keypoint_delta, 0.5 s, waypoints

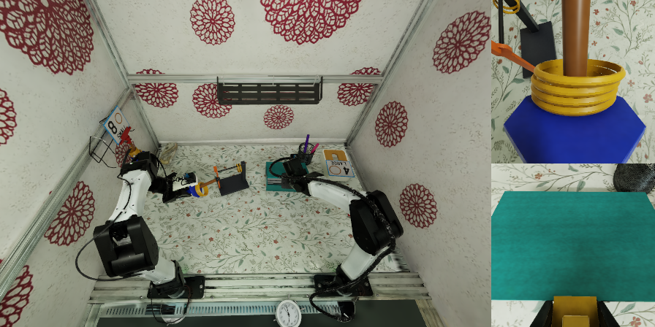R 206 774 543, 3 77 63, 100 0 -4, 34. L -230 690 424, 56 79 24, 18 17 -97, 19. Camera 885, 0 77 64, 100 0 0

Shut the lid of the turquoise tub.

R500533491506508489497508489 L500500500497496518503503482
